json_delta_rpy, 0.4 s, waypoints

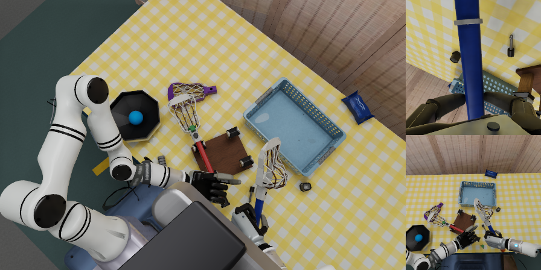R 309 -146 159, 71 -13 -69, -20 90 -38, 21, tips -10 79 127, -9 124 134, -15 89 80, -33 88 75, -52 93 72. L 330 -29 231, 63 -58 51, 23 -49 -84, 37, tips -7 71 130, -5 132 138, 5 90 80, 22 91 75, 41 97 72. Camera 210 -18 1110, 17 16 -97, 67 -74 0

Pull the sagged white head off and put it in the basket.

{"right": {"position": {"x": 0.1, "y": -0.1, "z": 0.0}, "grip": 0.00, "thumb": {"thumb_x": 0.0, "thumb_y": -0.8, "thumb_z": 0.3}, "index": {"index_x": 0.0, "index_y": -0.5, "index_z": -0.2}, "ring": {"ring_x": 0.0, "ring_y": 0.0, "ring_z": -0.1}}, "left": {"position": {"x": 19.5, "y": -27.8, "z": -20.1}, "rotation": {"roll": 13.7, "pitch": -21.8, "yaw": -4.7}, "grip": 0.45, "thumb": {"thumb_x": 0.0, "thumb_y": 0.4, "thumb_z": -0.1}, "index": {"index_x": 0.0, "index_y": -0.6, "index_z": -0.1}}}
